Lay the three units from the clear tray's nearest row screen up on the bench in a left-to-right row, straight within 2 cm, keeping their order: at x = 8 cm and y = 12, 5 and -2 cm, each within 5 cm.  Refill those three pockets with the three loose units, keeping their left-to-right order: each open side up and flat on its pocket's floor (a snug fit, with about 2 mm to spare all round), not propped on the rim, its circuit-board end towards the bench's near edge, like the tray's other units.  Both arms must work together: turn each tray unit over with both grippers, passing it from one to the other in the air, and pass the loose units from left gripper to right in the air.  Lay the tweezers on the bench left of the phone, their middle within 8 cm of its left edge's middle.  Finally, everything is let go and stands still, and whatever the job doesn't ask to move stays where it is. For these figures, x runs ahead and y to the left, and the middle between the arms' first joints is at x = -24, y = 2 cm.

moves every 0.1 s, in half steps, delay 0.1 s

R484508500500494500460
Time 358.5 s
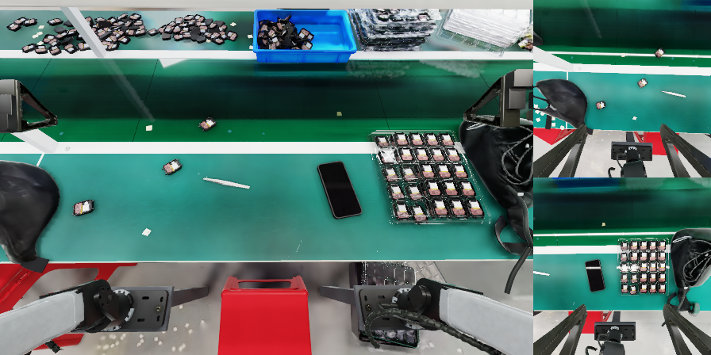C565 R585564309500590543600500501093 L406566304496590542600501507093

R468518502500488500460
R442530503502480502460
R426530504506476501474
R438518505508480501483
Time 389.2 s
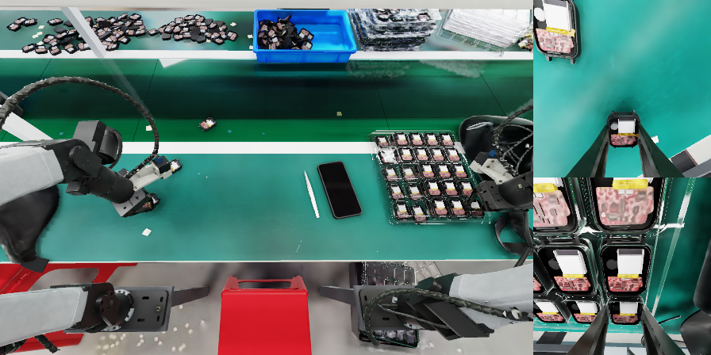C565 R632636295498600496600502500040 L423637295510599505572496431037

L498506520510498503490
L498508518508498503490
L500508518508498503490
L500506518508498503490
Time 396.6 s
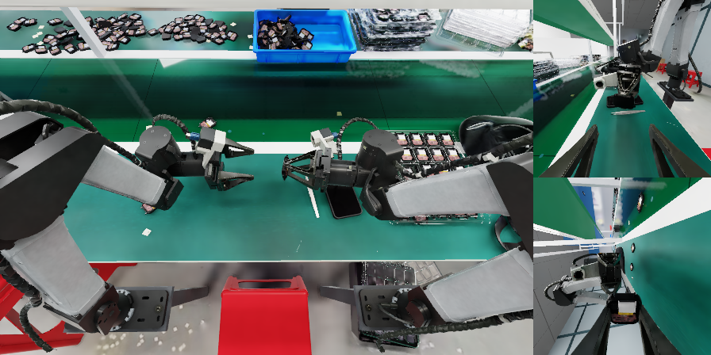C565 R508612311402516515516599496035 L493608310600501503503495400066

R457460497508478521490
R463462496510482519490
R473466493510486515490
R477470493510488513490
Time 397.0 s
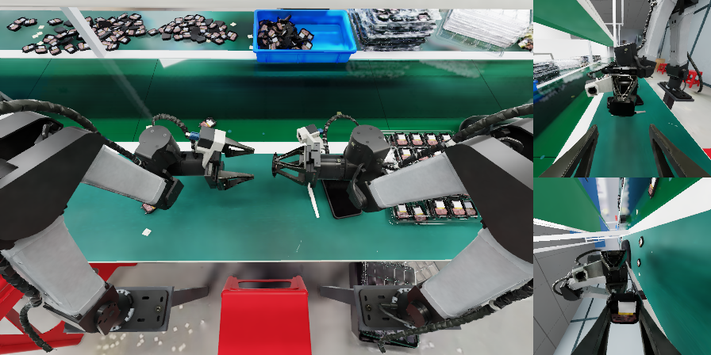C565 R502610312401510507510599495035 L493608310600501502503496400066

R479472492510488513490
R477476495510488513490
R477478493508488513490
R481476492509490511490
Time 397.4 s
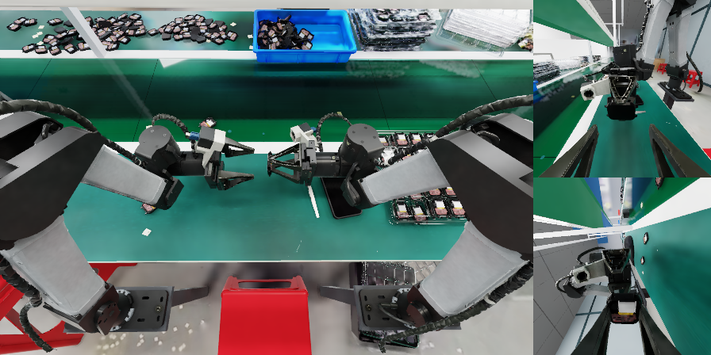C565 R499610312400506501506600493035 L493607310600501502503496400066

R487476491509492509490
R491476493511496509490
R493478495511496507490
R495482493511498507490
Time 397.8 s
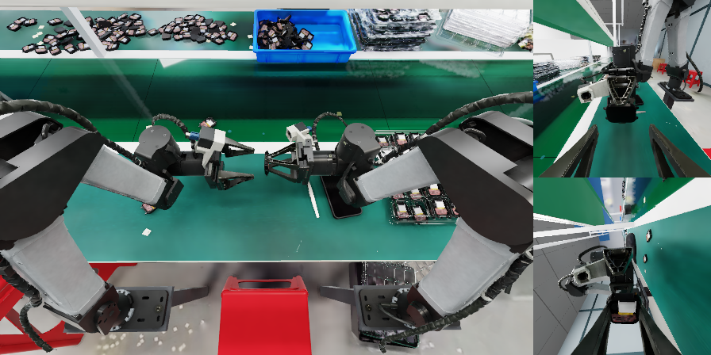C565 R497609312400504498504600492035 L493607310600501502503496400066

R495482493513498507490
R495482493511498507490
R495486494511498505490
R498492496506500503490
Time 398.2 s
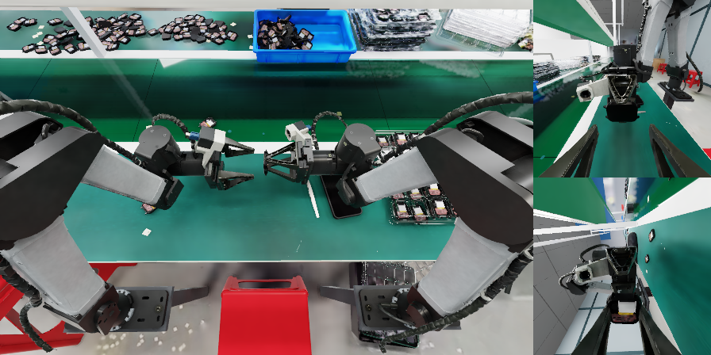C565 R497607312400502498502600495035 L493607310600501502503496400066

R500496498
hold
hold
hold
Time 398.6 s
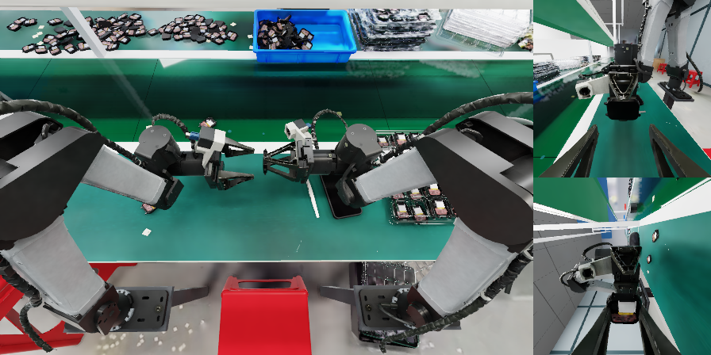C565 R496606312400500497501600498035 L493607310600501502503496400066

R502504500
R502504500
R502504500
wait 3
L510492499
L522486497500502502500
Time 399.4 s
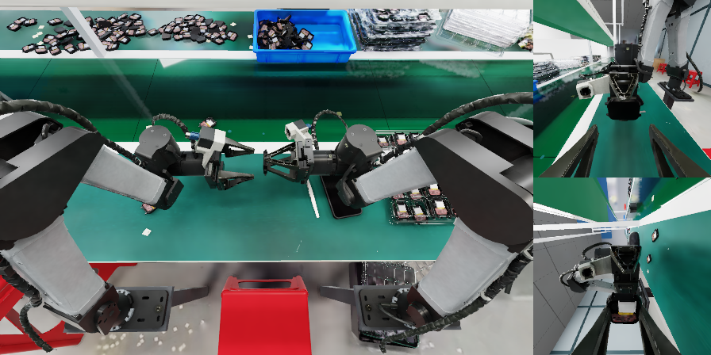C565 R497606311400501497501600498035 L493608310600501502502495400066

L528486499
L527492503
L521504506
L515510506
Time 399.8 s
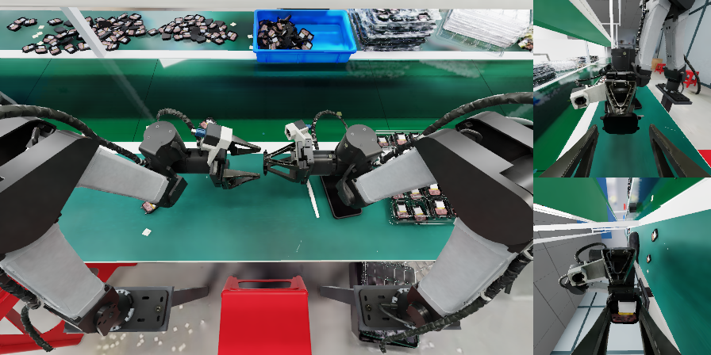C565 R497606311400501497501600497035 L497605309600501500500496400066

L515508506
L517508506
L513510507
L511510505
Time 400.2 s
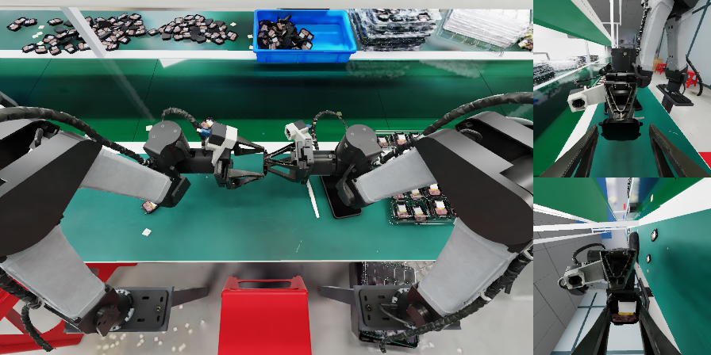C565 R497607311400501497501600497035 L499604309600501500500495400066

L505512506
L505512506
L503512506
L503512506
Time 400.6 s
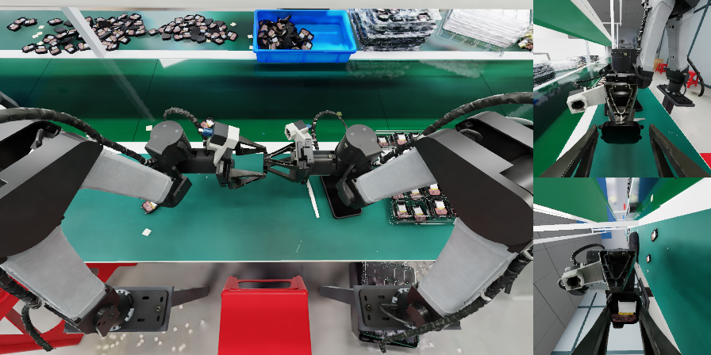C565 R497607311400501497501600497035 L500604309600501501501495400066

L502512504
L502512502
L502512502
L500508500
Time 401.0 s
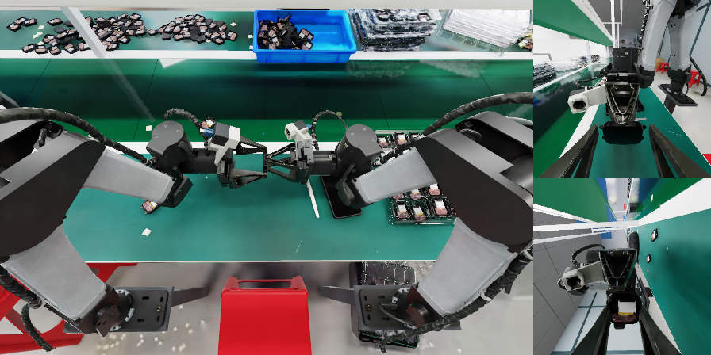C565 R497607311400501497501600497035 L500605310600502502502496400066

hold
hold
hold
R500502500 L500500500500500500462
